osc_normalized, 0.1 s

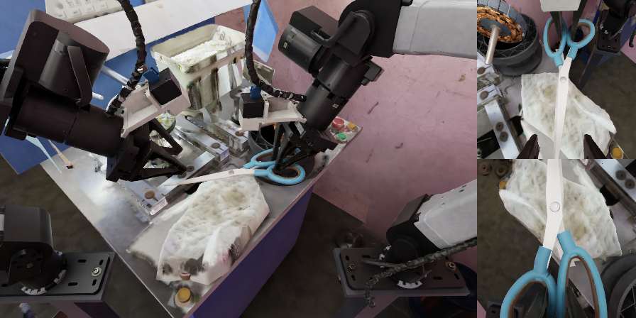R 122 -93 172, -14 45 -88, 99 15 -8, 18. L 92 71 208, 19 -74 -64, -97 -25 0, 40. Camera -204 -16 506, 70 -2 -71, -2 -100 1

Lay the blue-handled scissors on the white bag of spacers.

[-0.004, 0.008, -0.011, -0.001, 0.003, 0.005, 0.90, -0.003, -0.006, -0.005, -0.004, -0.001, -0.009, 0.13]
